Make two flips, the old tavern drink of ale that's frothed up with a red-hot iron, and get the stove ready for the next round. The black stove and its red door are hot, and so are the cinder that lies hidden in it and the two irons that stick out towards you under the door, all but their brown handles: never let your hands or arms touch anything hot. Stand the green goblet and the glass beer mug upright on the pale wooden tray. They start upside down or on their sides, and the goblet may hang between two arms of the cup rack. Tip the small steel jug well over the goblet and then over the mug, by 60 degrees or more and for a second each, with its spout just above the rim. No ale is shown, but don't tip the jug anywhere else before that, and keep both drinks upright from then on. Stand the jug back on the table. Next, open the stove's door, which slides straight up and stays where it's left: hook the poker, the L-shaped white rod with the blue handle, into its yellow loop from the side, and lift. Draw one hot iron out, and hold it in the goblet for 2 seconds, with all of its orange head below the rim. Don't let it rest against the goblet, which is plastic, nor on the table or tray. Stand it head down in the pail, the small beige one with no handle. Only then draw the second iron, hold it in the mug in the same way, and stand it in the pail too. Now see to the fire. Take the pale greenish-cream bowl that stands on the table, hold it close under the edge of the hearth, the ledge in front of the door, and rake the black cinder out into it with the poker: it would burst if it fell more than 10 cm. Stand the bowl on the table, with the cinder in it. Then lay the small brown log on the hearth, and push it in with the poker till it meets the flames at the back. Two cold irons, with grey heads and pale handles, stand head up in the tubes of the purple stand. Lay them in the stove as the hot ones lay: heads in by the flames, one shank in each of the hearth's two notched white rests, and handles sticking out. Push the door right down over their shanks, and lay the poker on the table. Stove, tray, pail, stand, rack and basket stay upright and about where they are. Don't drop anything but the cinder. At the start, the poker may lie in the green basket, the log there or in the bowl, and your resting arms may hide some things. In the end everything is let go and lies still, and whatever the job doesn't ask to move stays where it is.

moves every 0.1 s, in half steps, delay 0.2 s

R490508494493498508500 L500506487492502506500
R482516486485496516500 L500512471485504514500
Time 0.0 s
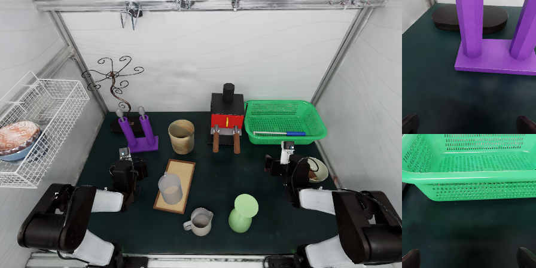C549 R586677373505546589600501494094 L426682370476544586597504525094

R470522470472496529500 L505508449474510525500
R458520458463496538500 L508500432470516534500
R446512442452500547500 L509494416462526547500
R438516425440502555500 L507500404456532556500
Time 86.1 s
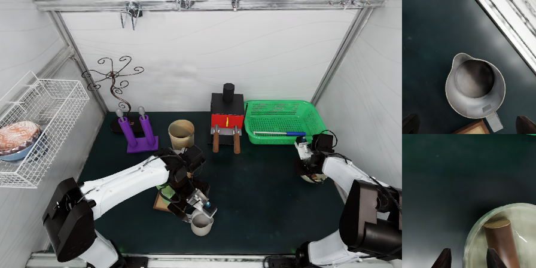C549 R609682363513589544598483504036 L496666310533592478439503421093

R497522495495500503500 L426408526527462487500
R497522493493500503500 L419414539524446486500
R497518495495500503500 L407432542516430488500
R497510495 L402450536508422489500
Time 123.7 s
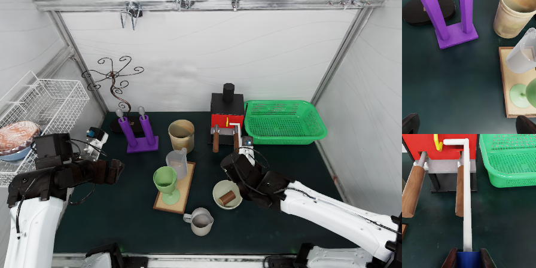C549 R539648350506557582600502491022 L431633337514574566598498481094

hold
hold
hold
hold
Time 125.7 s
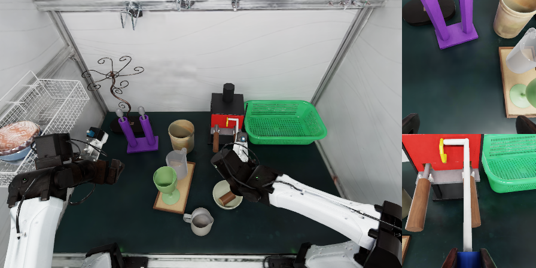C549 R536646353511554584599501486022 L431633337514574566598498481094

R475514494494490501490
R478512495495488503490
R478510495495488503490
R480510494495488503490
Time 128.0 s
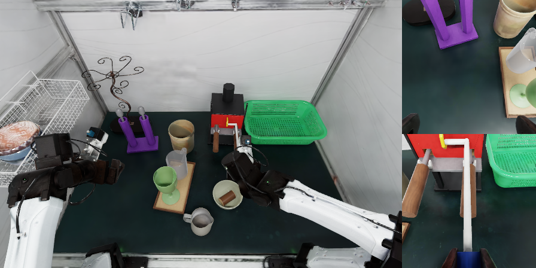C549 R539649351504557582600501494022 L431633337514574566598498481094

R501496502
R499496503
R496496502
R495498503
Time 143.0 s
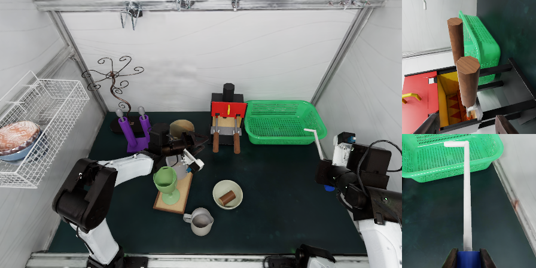C549 R600633335518568571597501474022 L506656372590524536475597499055

L511498510502496499500
L524498517502494499500
L545504525502494499500
L558504532
L552496535503494496500
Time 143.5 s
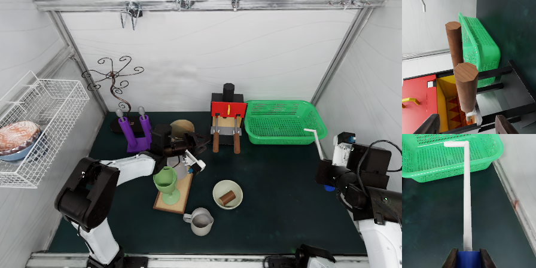C549 R600633335518568571597501474022 L511659372590525535474597499055

L537492531501494497500
L522490527501494497500
L516488524
L510488517
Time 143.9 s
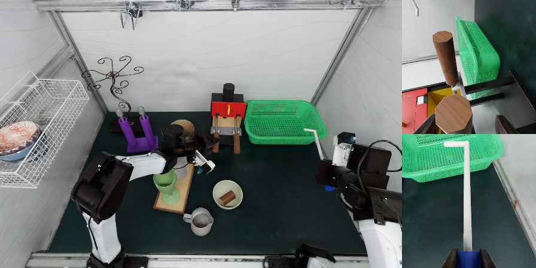C549 R600633335518568571597501474022 L517661374591525534474597499055

L507488514
L503484516
L500484518
L500484518
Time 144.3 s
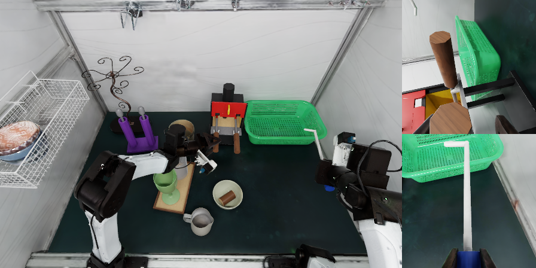C549 R600633335518568571597501474022 L519662374591525534474597499055

L501484517
L500486513
L500492509
L498498505
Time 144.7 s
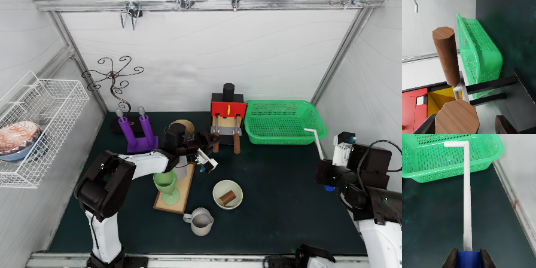C549 R600633335518568571597501474022 L519660376590524536475597500055

hold
hold
hold
L499500498500502500460
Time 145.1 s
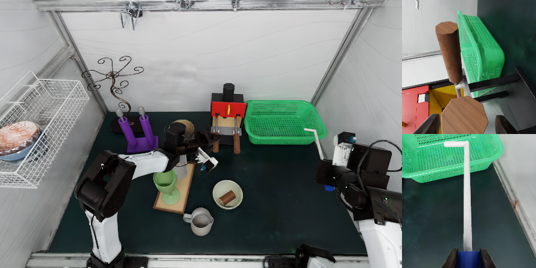C549 R600633335518568571597501474022 L519660376590524537475597499055

L499500498500502500460
L501500497500502500465
L501502497500502500478
L501500497501502502478
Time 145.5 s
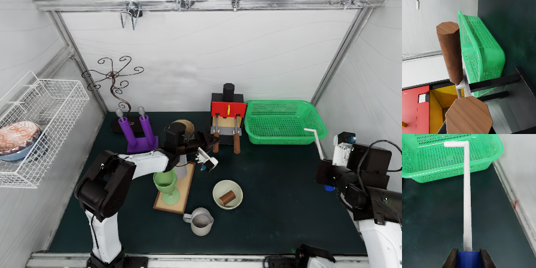C549 R600633335518568571597501474022 L519659376590523537475597499023

L501500497501502502478
L501494497499502503490
L501488497
L498476496
L498464496
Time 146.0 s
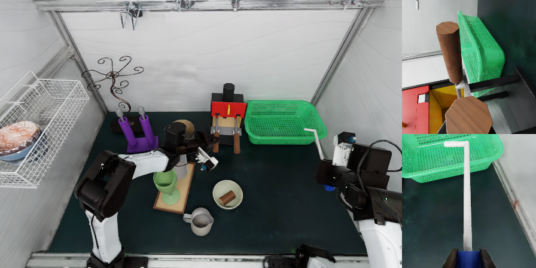C549 R600633335518568571597501474022 L519659376590524536475597498023

L497460495
L499456494504500498490
L498458492505500497490
L497460495507500497490
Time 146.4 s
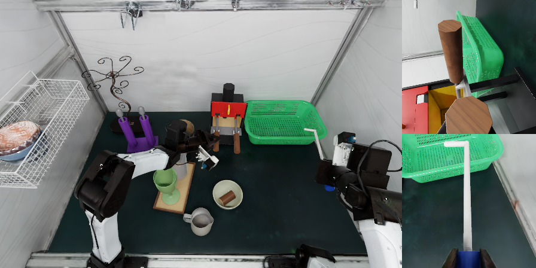C549 R600633335518568571597501474022 L519659377590526536473596497023

L496460495507500497490
L496460495507500497490
L497460495507500497490
L497460495507500497490
L498462496507500497490
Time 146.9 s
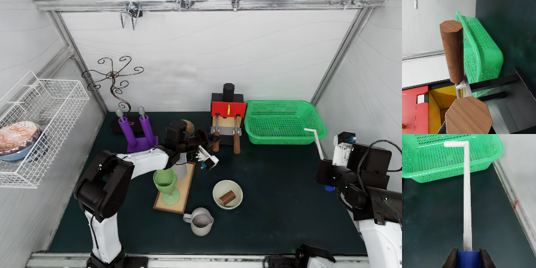C549 R600633335518568571597501474022 L519658376590527536473596496023

L499470498507500497490
L500484500
L501494502
hold
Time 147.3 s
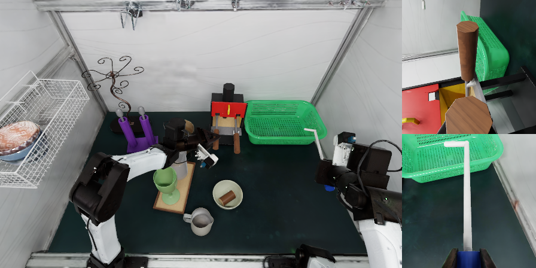C549 R600633335518568571597501474022 L519654376590525536474597498023

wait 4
L500498496501498497490
L499498489501494497490
L496500469499494498490
L494504445497494499490
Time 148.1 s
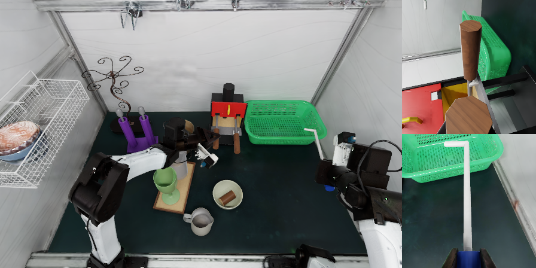C549 R600633335518568571597501474022 L519653376590523537475597500023

L492506428496496500490
L491504425
L489506426496494500490
L487508426496494500490
